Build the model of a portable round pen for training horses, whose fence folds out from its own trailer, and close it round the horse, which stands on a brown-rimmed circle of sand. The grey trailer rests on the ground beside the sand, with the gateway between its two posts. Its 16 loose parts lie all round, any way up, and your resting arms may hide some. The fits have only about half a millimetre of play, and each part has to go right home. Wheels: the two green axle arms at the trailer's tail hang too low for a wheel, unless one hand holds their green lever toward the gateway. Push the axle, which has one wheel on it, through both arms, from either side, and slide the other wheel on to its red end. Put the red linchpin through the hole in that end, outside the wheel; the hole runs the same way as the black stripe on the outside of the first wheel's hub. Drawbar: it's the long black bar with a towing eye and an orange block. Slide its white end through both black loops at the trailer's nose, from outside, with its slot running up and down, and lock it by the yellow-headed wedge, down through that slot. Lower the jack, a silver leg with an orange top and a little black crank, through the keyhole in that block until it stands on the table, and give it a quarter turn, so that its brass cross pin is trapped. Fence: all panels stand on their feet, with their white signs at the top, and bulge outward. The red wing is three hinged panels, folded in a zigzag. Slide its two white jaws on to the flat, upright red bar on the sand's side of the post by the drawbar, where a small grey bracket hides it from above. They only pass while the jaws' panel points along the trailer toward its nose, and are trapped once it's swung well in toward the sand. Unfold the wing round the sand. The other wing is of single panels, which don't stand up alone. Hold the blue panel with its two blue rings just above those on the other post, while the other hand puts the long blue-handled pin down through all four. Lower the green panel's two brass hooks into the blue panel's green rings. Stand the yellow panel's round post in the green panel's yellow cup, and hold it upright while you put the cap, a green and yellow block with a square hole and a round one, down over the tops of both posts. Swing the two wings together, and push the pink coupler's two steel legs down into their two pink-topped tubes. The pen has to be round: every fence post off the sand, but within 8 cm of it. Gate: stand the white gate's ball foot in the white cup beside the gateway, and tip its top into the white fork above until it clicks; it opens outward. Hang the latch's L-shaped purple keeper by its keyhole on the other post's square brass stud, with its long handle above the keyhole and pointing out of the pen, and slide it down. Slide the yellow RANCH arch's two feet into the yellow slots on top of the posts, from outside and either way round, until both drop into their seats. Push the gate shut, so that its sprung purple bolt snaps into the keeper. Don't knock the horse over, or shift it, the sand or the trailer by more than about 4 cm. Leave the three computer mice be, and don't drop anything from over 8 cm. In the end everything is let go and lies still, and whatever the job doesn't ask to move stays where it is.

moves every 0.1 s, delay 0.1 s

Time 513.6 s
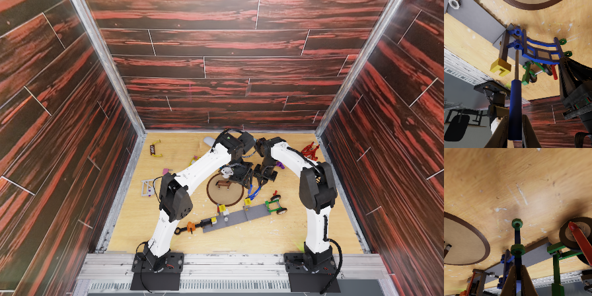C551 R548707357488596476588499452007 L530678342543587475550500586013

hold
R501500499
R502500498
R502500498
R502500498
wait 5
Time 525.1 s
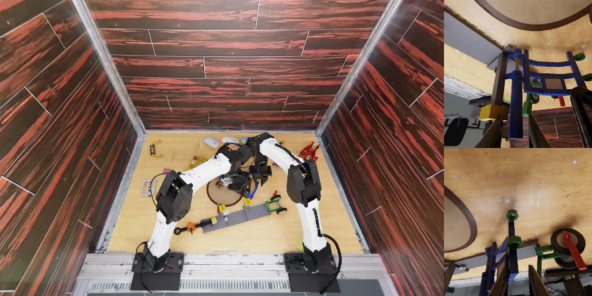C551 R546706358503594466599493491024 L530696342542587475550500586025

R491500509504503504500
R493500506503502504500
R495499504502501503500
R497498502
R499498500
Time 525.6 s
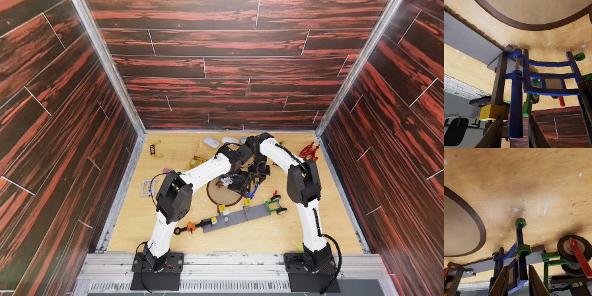C551 R544707360500596470599497489024 L530696342542587475550500586025

R500498499
R501498499
R501498500
R501498499
R501498499
R501498499
R501498499
R501498499
R501498499
R501498500
R501498500
R500498500
R500498500
R500498500
R501498500
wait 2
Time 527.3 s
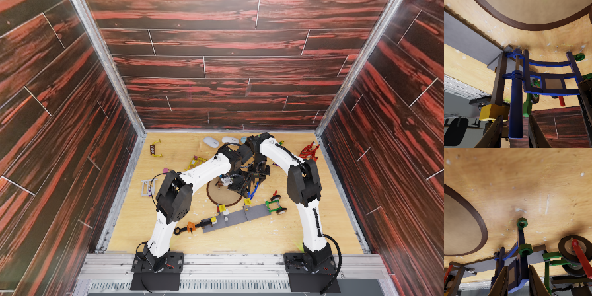C551 R543707360499596471599498489024 L530696342542587475550500586025

hold
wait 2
R504491501 L493495501501502501500
R507483503500498500500 L486489502501504502500
R518469509506496503536 L474484512507508503500
R528460517513494506536 L463481523512512504500
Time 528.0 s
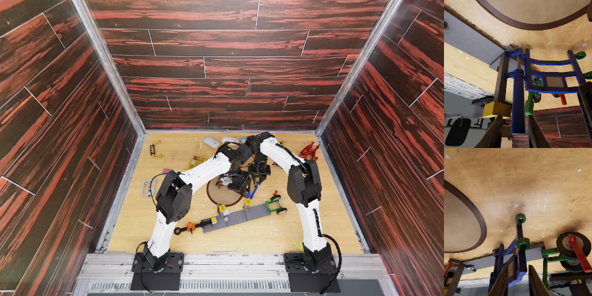C551 R544705360499595470599498490032 L528694342542587475553500585025

R545453516519494507519 L446486533520518507500
R557451513522493507500 L434488539526523510500
R563457506525492504500 L425490538527527513500
R564462504526492502500 L420490536527530516500
R564468497527491498500 L418493532525531518500
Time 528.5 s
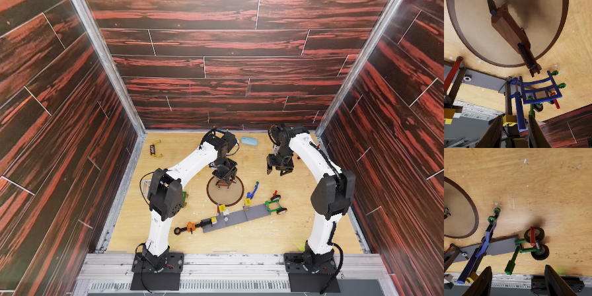C551 R564685361490599493599509493059 L509689356532594488569485571025

R564469494529491495500 L418497530523532520500
R562474486529492492500 L420507527520532522500
R561476481529493489500 L423516527518531523500
R550484481523497489500 L425528523515530524500
R540490483518500490500 L426534522514530524500
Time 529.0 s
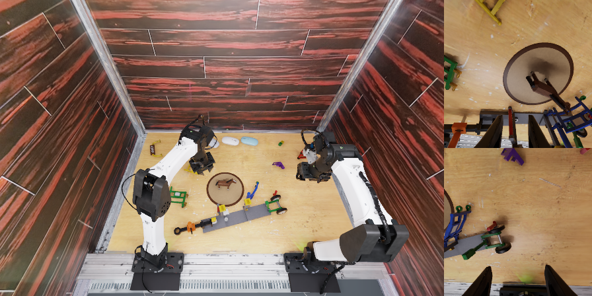C551 R590672348495597524600505499059 L480691367511599502591489540025

R523497498511499493500 L425536516511530524500
R512501508507498496500 L425535512509530524500
R506501516505498497500 L427532505506528524500
R505502517504499498500 L429530498504527523500
R504501516504500498500 L441524492501520519500
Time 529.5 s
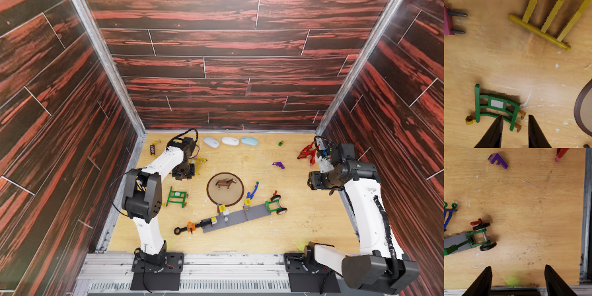C551 R596671341501594534600500499059 L452708366488599504599512507025

R504501515503500498500 L452519487500513515500
R504501513 L470508495502508510500
R503501509 L482501501504505507500
R502500505 L490497506505503505500
R501498502 L491496506505501504500
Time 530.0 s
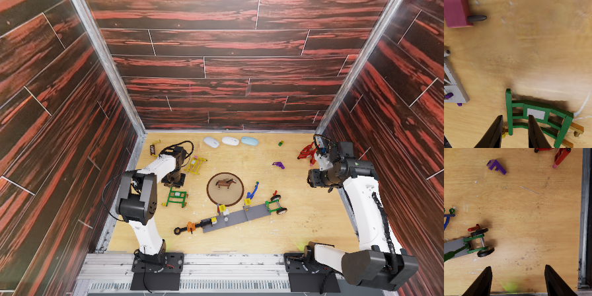C551 R597671345502593536600498500059 L439715361477597503597523493025

L492497503504501504500
L492497502503500504500
L493498501502500503500
L495499501
L497500500
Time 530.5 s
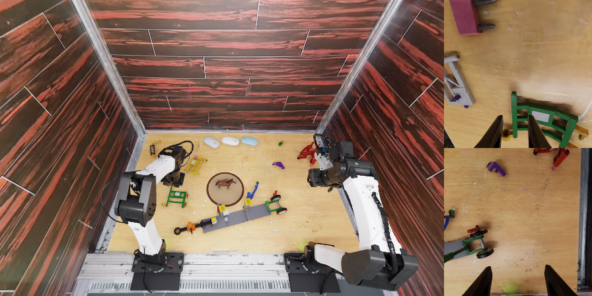C551 R598671345502593536600498500059 L438714362475597506596526492025

hold
hold
hold
hold
hold
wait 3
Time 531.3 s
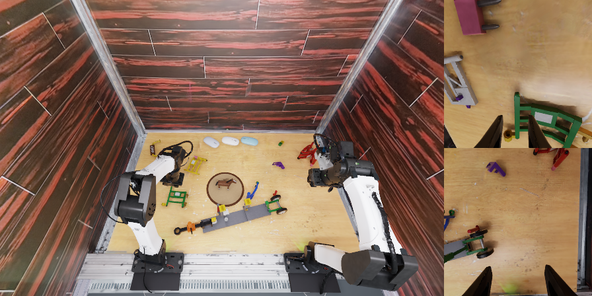C551 R598671345502593537600498500059 L437714362474596507596526492025

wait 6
R499501502501500501500
R498501503501500502500
R497501504502500503500
R496501505502499503500
R496500505502499503500
R496501505502499503500
R496501505502499503500
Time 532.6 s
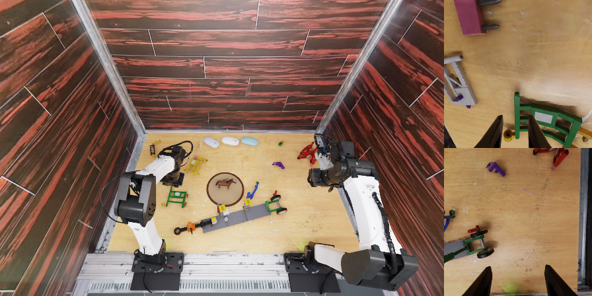C551 R598671345502593537600498499059 L437714362474596507596526492025

R496500505502499502500
R496501504
R497501504
R497501503
R497502502
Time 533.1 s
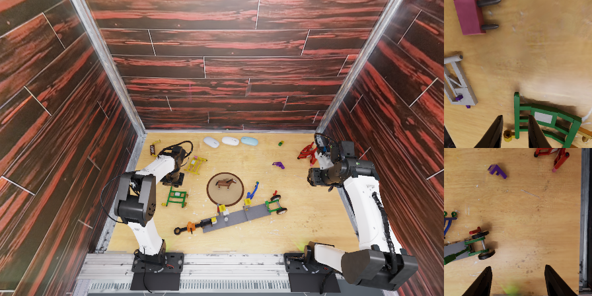C551 R597670346501593538600499499059 L437714362474596507596526492025

R498502500
R499502499
R500503499
R500503498
R500502499
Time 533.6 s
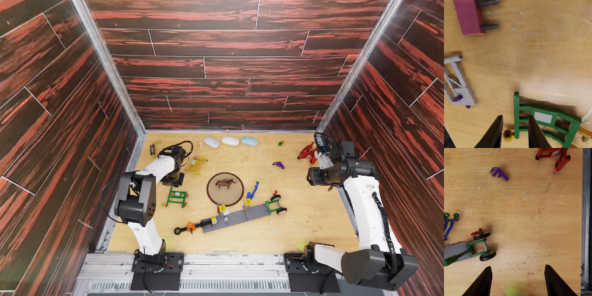C551 R597670347500592539600500500059 L437714362474596507596526492025

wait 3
L499503501
L499506502501500500500
L498508502
L497511502
L497512502
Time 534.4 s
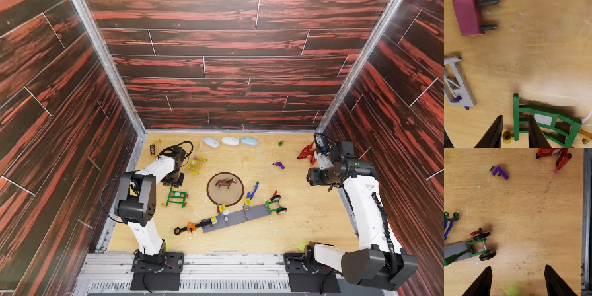C551 R597671347500592538600500500059 L437715362474596507596526493025

L496513501500499500500
L497514501
L497515500
L497515501
L497517500
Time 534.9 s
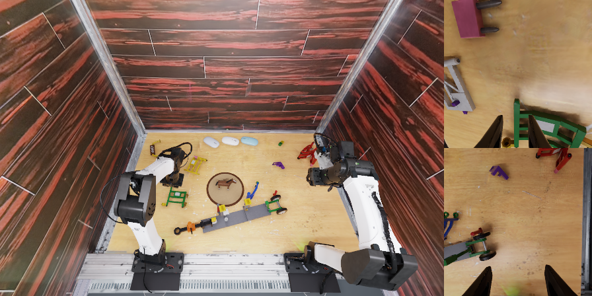C551 R597671347500592538600500500059 L437717363475596509596526494025

L496518500
L496519499
L496520498497500501500
L496520498497500501500
L497518498497500501500
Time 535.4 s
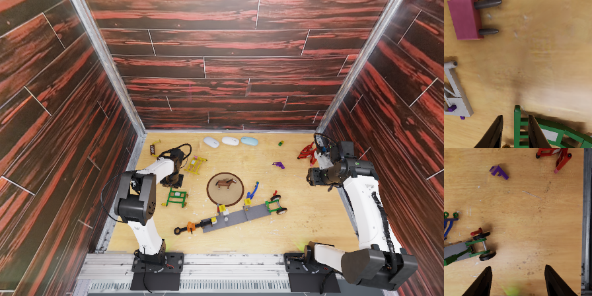C551 R597671347500592538600500500059 L436719363475596510596526494025

L497515498497500501500
L498513498497500501500
L498512497497500501500
L498512497496500501500
L497512497496500501500
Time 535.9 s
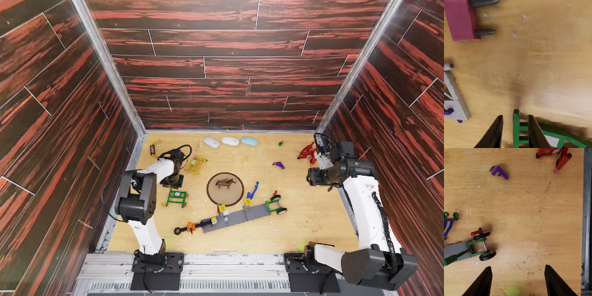C551 R597671347500592538600500500059 L436721364475596510596526494025

L498510497497500501500
L498505499
hold
hold
hold
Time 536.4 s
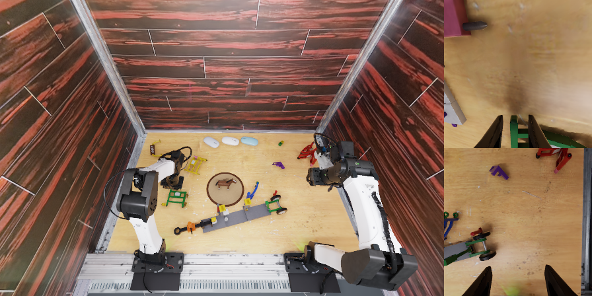C551 R597671347500592538600500500059 L435723363474596507596526493025

L499500499499500500484
L499500499499500500484
L499500499500500500482
L500500500500500500490
L500499500500500500493
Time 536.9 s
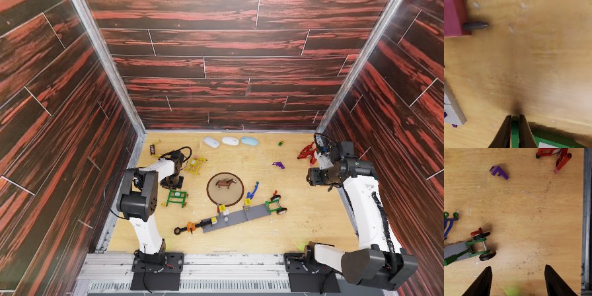C551 R597671347500592538600500500059 L435724363474596507596526493007

L500499500500500500493
L500499500500500500493
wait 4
R487498514504494503480 L502491502500501500493
R475496529508487507480 L505484504501502501493
R457495544511479511489 L513471519507506501493
R445494554514474513500 L520460535513509501493
